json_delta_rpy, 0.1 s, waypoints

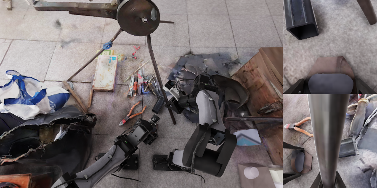R 271 -104 97, 12 59 -79, 74 -59 -32, 17. L 169 -18 14, 47 -44 -76, -68 -73 -1, 78. Camera 19 24 823, 39 1 -92, 3 -100 0

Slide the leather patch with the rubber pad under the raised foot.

{"right": {"position": {"x": 2.1, "y": 6.9, "z": 41.2}, "rotation": {"roll": 1.4, "pitch": 0.8, "yaw": -1.5}, "grip": 0.00}, "left": {"position": {"x": -2.1, "y": 3.4, "z": -6.4}, "rotation": {"roll": 0.4, "pitch": 1.1, "yaw": 0.5}, "grip": 0.71}}
